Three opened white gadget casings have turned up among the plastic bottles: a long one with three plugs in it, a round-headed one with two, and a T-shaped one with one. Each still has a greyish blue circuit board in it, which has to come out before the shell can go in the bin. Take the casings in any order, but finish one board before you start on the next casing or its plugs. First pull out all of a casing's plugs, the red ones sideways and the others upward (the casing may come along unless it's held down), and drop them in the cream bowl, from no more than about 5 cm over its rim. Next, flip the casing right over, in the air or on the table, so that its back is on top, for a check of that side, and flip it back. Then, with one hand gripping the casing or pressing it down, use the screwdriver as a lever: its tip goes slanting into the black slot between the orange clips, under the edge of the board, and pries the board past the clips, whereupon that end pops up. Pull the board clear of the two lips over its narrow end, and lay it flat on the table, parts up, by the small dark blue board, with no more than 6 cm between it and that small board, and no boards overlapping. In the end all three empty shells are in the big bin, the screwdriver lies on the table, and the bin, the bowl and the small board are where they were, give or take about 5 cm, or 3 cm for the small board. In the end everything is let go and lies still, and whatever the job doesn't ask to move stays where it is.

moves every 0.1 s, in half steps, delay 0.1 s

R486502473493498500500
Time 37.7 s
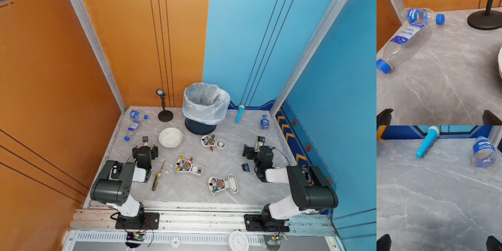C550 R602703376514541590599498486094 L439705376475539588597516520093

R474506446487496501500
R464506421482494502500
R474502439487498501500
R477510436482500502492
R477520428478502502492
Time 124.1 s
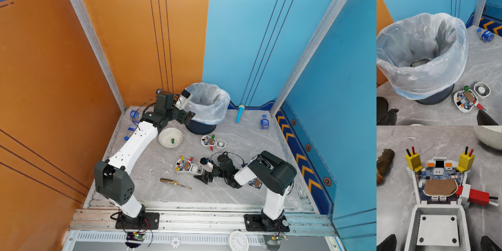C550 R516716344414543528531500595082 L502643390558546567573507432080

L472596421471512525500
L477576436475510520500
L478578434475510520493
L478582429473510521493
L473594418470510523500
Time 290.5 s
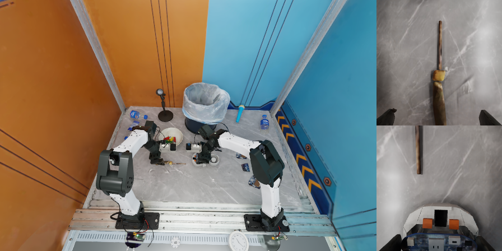C550 R517710361458591501504501600072 L470702356541591500499501400086

R508446505499504498500
R546466502499508494500
R571476501499508494500
R593482506500510493500
R571486505503508493500
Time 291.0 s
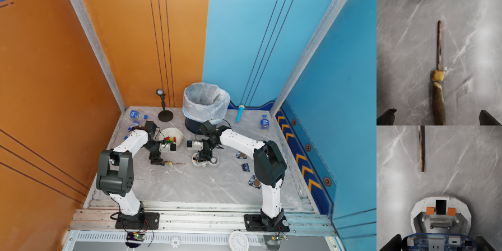C550 R522704362460592500507503600072 L470702356541591500499500400086

R569494502503504493500 L530502503501500502500
R573500500505504492500 L558502507500500504500
R588502498504504491500 L581504509501500509500
R574496506505504492500 L558504514501494509500
R573494509506504494500 L553502526502490511500
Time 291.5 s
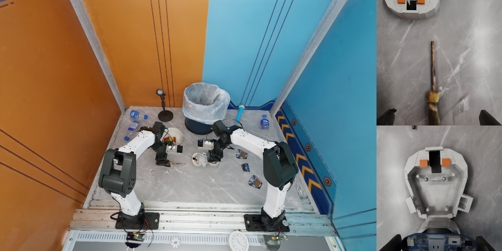C550 R537705362463593501514504599072 L480703354540591497494499400086

R576498505505502492500 L558498533505488511500
R591504498504504491500 L571496536508490514500
R573500500504502491500 L557496528506492510500
R575500501504502491500 L556498529506490510500
R577502500504502491500 L558498533506490513500
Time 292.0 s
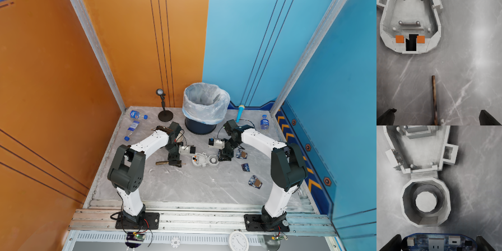C550 R551705363466594503519504598072 L494704354536593496494498400086

R589504497501504490500 L573498535507490515500
R575504496501502490500 L558498525506494510500
R575502496501502490500 L556498522505492511500
R578504494501502490500 L557498524504490514500
R589506492500502488500 L573498530506490513500
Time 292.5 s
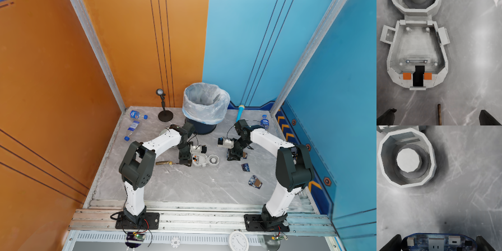C550 R565706364469595505524503597072 L507704356530595497495498400086

R576504493501502490500 L557500521505492511500
R576504493501500490500 L550500516503492512500
R577504492500500488500 L548498520503492512500
R588504491500502488500 L560498524504492514500
R574504490498502489500 L545502519505494511500
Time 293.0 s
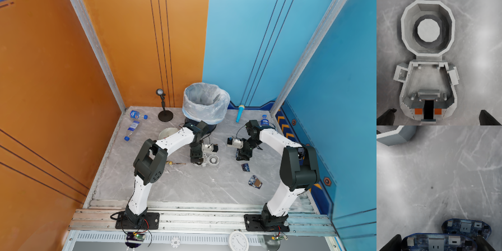C550 R580707365473596507529501596072 L522705359526597498495499400086

R574506487498502489500 L538502512503494512500
R577506488498500489500 L531502512503492512500
R583508489495502489500 L539498518505492511500
R573508488495502489500 L529500517504494510500
R559516489496500490500 L526502512504496510500
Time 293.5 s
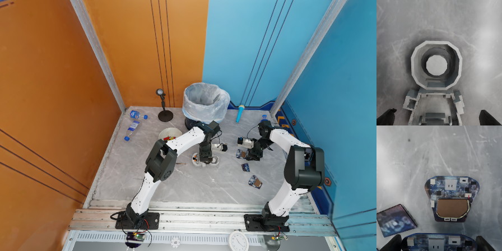C550 R595708366477597509535500594072 L532705360522597499495500400086

R547524492495498491500 L519502512502494511500
R542528493496498493500 L518500515504494510500
R538530493493498493500 L515502512505494509500
R526534493494498494500 L506502510502496508500
R515536491494496494500 L502500511504496507500
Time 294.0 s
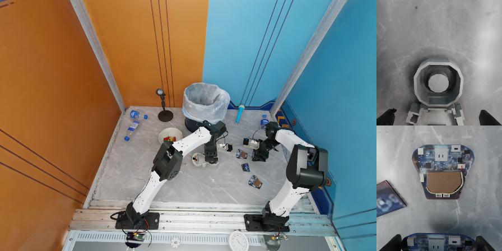C550 R603709365480597509536499593072 L538705360519598498496499400086

R509538492495496496500 L502500515503496505500
R510538489493496497500 L499502514505496504500
R510540489493498497500 L501502513505496504500
R510540489493498497500 L503502512505496504500
R508534490493498497500 L503502512505496504500
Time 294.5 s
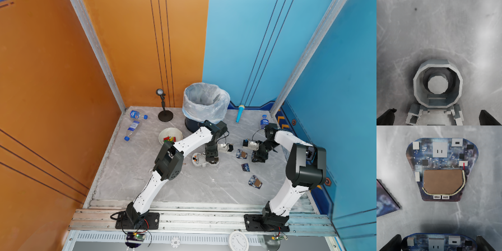C550 R603713366480598509535499594072 L538705360518598498496498400086

R508526490493498497500 L503502512505498504500
R508522490493498497500 L501502513505498504500
R507520489493498497500 L499500514505496504500
R509520488493498497500 L499500514507496503500
R508520486493498497500 L499500514507496503500
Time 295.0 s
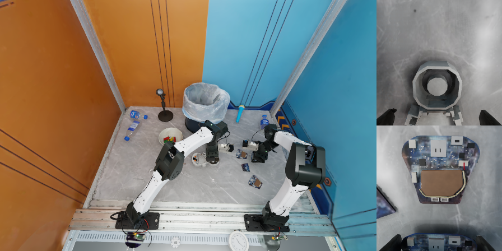C550 R603714366480598509535498594072 L539705360518598497496498400086

R506518487493500497500 L498500513507498503500
R505510492 L501500509
R502504496 L500502504
hold
hold
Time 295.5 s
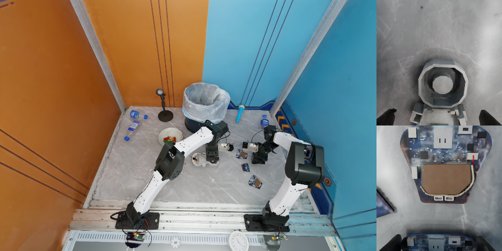C550 R604716365481598507535500594072 L538705361516599500497501400086

hold
R500500500500500500515 L513514494497504499500
R500500500500500500515 L525528487497506499500
R500500500500500500510 L525544487497506499500
L521552489
